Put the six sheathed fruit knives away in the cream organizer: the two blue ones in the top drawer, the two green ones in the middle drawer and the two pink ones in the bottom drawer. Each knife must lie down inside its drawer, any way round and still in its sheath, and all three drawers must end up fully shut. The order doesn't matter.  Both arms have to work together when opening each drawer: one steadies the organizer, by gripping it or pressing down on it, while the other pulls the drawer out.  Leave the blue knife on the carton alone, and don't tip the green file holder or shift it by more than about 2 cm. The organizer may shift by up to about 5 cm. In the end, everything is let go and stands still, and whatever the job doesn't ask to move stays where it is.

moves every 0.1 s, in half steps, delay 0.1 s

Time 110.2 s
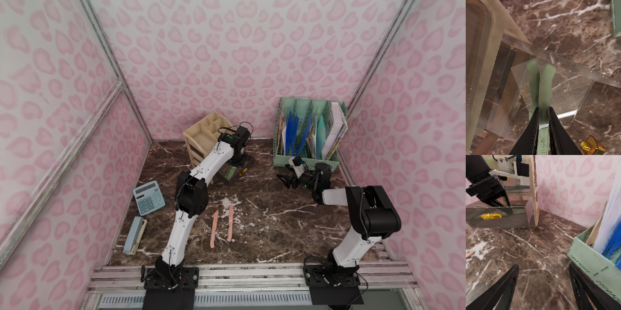C550 R558692388429527564567502574075 L502692398505595531593507464016

L500506490
L498504492
L499502494
hold
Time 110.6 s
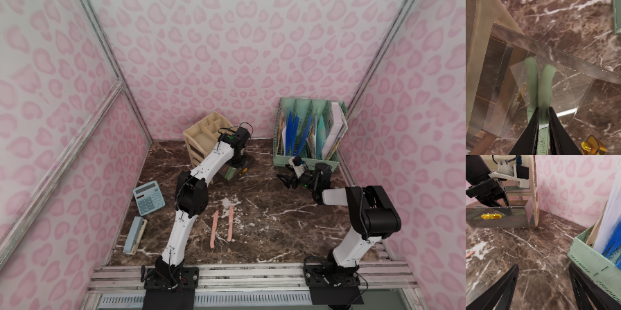C550 R558692388429527564567502574075 L502693397505595529593506463016

hold
L502494500
L502492502
L502492502
L500492502
L500492502
L500492502
L502492502
L500492502
L500492502
L500492502
L502492502
L500494502
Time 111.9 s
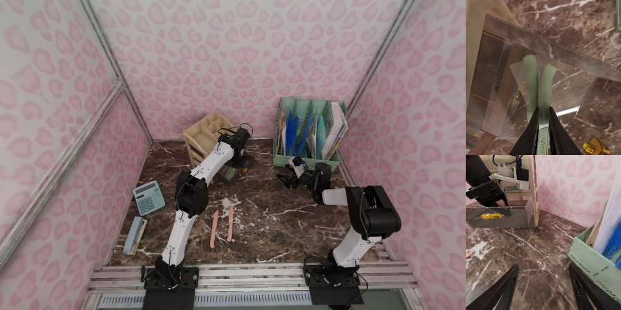C550 R558692388429527564567502574075 L502693396505596529593506463016

L500496502
hold
hold
hold
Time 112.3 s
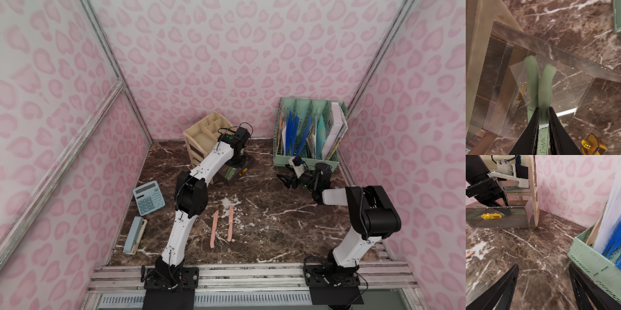C550 R558692388429527564567502574075 L502692397506595530593506463016

hold
L500502500498500500514
L500502500498500500507
hold
hold
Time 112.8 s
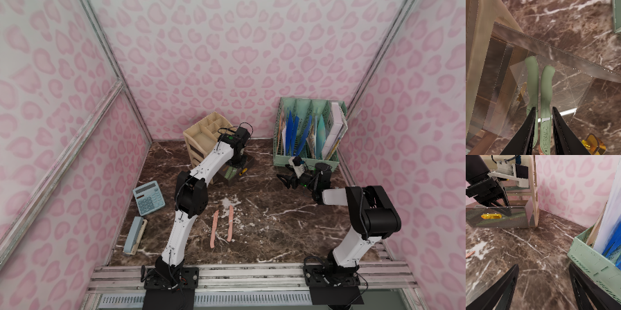C550 R558692388429527564567502574075 L502692397506595530593506463025

hold
hold
L500504498
L503484495504500499500
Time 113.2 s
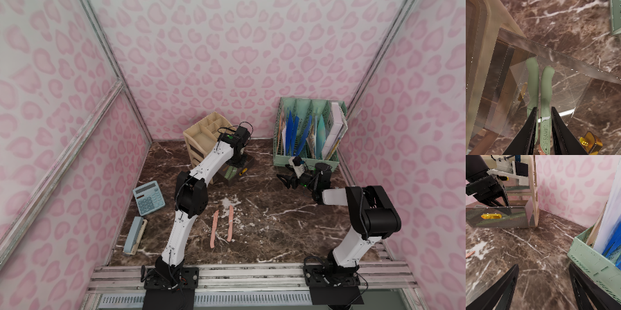C550 R558692388429527564567502574075 L502691397506595530593506463024

L506460492511500495500
L503430495519500494500
L502402500525502490500
L503406505526500490500
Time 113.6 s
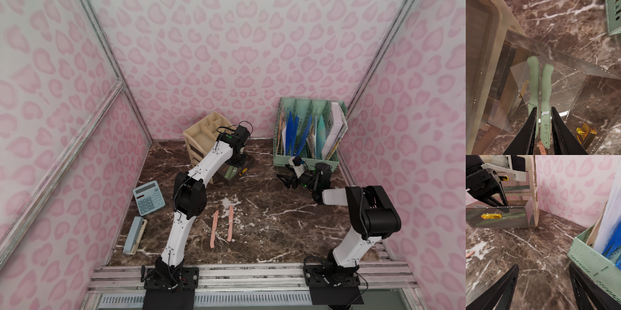C550 R558692388429527564567502574075 L502687396507594532593505463024

L499408506526498490500
L495410505525494492500
L494418501523494495500
L492412492523486495500
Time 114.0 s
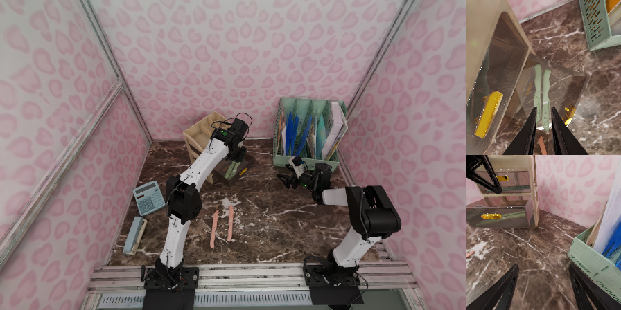C550 R558692388429527564567502574075 L501673396512589543593505464024

L491404479523478495500
L488400474523472493500
L474398475525466492500
L456400479525460492500
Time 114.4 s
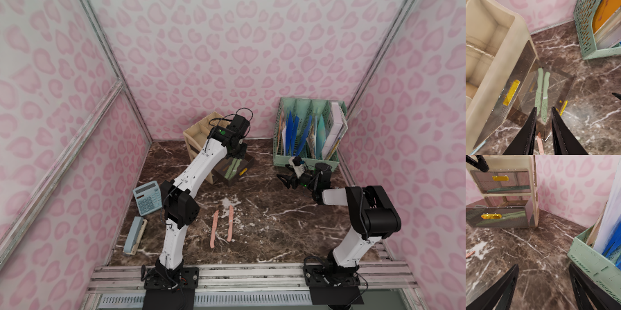C550 R558692388429527564567502574075 L501660392511584553596506472024

L452418486521462493500
L438430499519462494500
L426440508520462496500
L423446513520464496500
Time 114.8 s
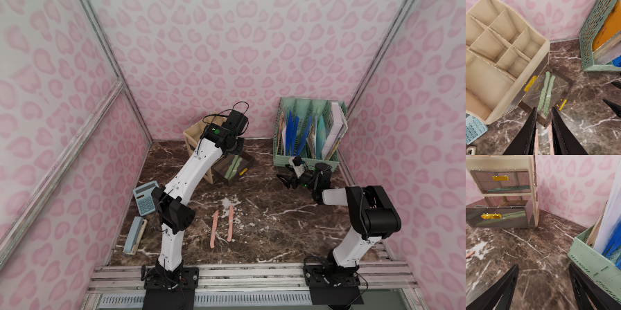C550 R558692388429527564567502574075 L495650390504579561599505487024

L409448522521464495500
L403454526521464495500
L410462528520466496500
R478498493 L420470536520470496500
